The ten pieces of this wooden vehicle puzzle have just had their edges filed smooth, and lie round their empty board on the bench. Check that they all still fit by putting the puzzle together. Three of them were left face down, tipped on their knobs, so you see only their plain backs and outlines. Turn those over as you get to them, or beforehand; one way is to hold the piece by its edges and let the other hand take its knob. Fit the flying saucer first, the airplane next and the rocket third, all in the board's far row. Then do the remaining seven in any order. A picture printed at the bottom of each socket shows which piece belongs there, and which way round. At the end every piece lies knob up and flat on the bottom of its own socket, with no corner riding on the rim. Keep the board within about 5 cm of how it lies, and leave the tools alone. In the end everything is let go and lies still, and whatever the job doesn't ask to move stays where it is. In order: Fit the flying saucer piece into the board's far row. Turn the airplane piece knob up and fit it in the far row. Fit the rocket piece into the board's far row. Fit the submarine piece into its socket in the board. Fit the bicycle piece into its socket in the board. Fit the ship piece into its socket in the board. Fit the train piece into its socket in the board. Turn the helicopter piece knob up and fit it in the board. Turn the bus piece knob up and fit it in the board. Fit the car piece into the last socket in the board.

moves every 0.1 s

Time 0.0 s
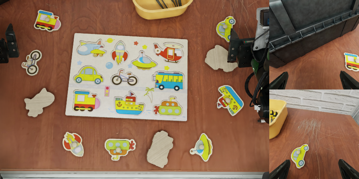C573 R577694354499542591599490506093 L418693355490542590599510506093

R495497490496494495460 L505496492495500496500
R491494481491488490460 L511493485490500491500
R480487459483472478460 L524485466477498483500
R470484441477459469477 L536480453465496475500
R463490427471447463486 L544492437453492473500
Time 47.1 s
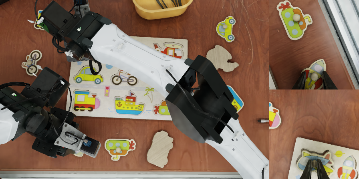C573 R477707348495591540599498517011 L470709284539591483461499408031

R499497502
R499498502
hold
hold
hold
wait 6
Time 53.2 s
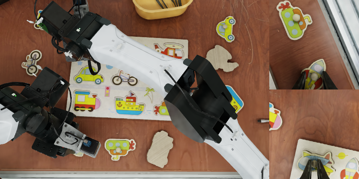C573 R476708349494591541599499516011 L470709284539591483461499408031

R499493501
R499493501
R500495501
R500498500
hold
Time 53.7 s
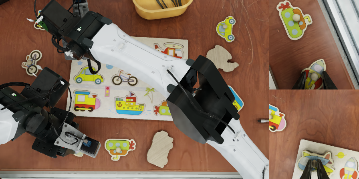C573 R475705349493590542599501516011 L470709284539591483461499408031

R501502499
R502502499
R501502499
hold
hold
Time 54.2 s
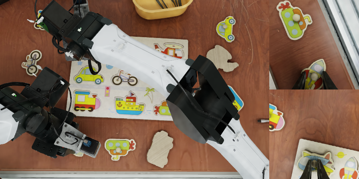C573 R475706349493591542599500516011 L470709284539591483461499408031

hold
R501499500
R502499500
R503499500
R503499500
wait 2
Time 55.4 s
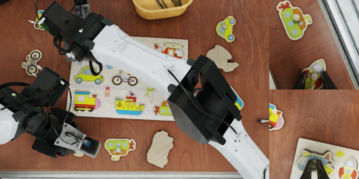C573 R476706348493591542599500516011 L470709284539591483461499408031

R501504502
R501504502
R501505502
R502506501
R501506502
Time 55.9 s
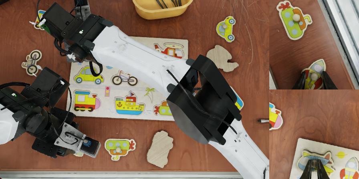C573 R476707348493591542599500516011 L470709284539591483461499408031

R501505502
R501503502
R501503502
R502503502
R502503502
R502503502
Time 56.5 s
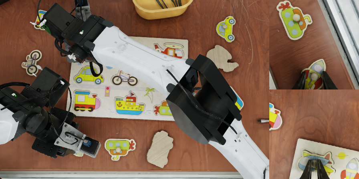C573 R476708349492590542599501516011 L470709284539591483461499408031

R501503501
R501503500
R500503500
R500503500
R500503500
R500502500
R500502500
R500502500
R500502500
R500502500
R500502500499501500520 L500500500500500500470
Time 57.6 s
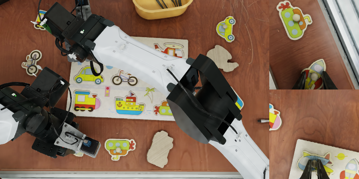C573 R476708349492590542599501516012 L470709284539591483461499408021

R500502500499501500520 L500500500500500500470
R500502500500501500516 L500500500500500500488
R501503499 L500500500500500500490
R501504499 L500500500500500500490
R501504499 L500500500500500500490
R501504499
R501504499
R500492500501501501500
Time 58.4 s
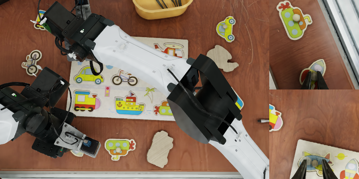C573 R476707349492590542599501516030 L470709284539591483461499408011

R498480501502501503500
R497469502504500505500
R496458503505500507500
R501455500505501507500
R505455496503502506500
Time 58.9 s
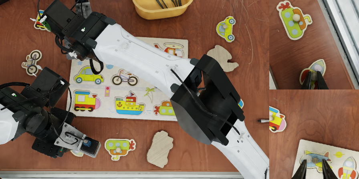C573 R476703349490590543599503515030 L470709284539591483461499408011

R525459481499507505500 L504487506507500496490
R542464468495511504500 L507474512514500492490
R559469456491515504500 L509463515520500488490
R561467454491517506500 L508460514521500488490
R563471453491519506500 L506472511513497493490
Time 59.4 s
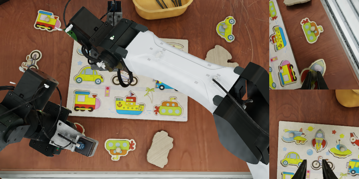C573 R496695335496593536600504500030 L473697288551586501462524410011

R564478451490520505500 L504484510504494499490
R564486450489521504500 L506490522493478506490
R566492448488521503500 L510487536488464510490
R566498448488522502500 L515486551485449511490
R567501447488522502500 L515488557484438512490
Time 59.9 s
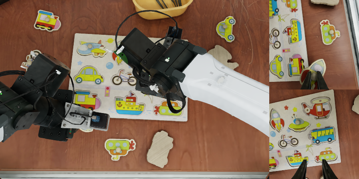C573 R522693316502597523596504474030 L477692297542591506491511401011

R566505447489522501500 L513493559486431512490
R565507447489521501500 L512494560488427512490
R551506456491518501500 L511497561492424510490
R539504465492514501500 L510499562496423509490
R521501479495508501500 L509503561500422507490
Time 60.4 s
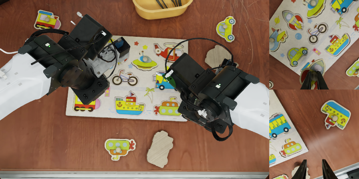C573 R544696300507599512588500452030 L484691319518597517568500426011

R511499487496504500500 L509504561504422505490
R505498492 L509507561509422503490
R504498494 L508509562513422502490
R504498494 L508511558517426500490
R504498494 L507513555520430500490
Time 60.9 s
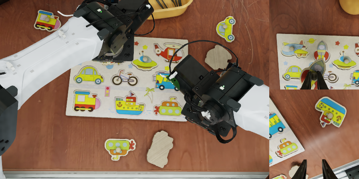C573 R545696299507599509587499450030 L492696341494595529600504506011

R504497495 L505517537518447500490
R503498496 L505519522515463501490
R502498498 L503519508510478502490
L505516506508487502490
L504512507507492502490
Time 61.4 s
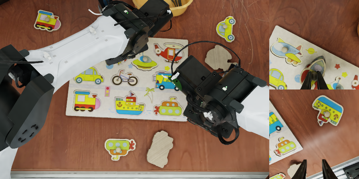C573 R546696298507599508586498450030 L495703345483593533591502542011

L503510508507495502490
L501507508506496503490
L499507507505497503490
L497507506504498504490
L497506506504498504490
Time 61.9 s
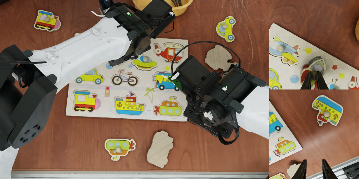C573 R546696297507599508586498450030 L496703346484592535590499544011

L497506506504498504490
L497506506504498504490
L497506505503499504490
L498503504502499503490
L499500502
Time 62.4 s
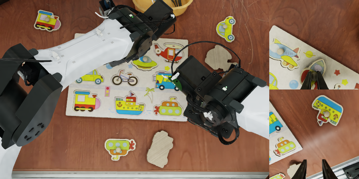C573 R546696297507599508586498450030 L495705347479591537589502546011

L500499502
L501498501
L502498501
L502498500
L502499500
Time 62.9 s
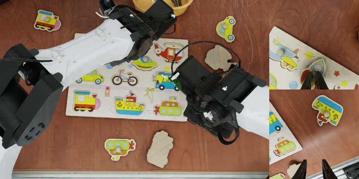C573 R546696297507599508586498450030 L495705348479590538589501546011

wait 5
L499501497
L499502496
L499503494
L499504493
L498504493
L498502495
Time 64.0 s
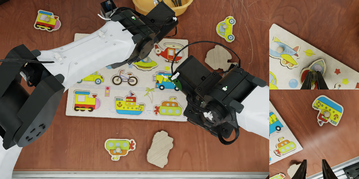C573 R546696298507599508586498450030 L496706346479590537589502546011

L498501497
L498500498
L498500498
L498500498
L499499499
L500496500
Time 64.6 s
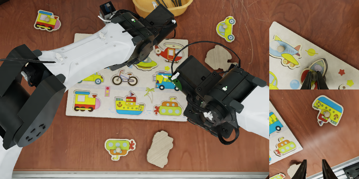C573 R546696298507599508586498450030 L495707345478590537589503546011

L501495501
L501495501
L501494501
L501495501
L501496500
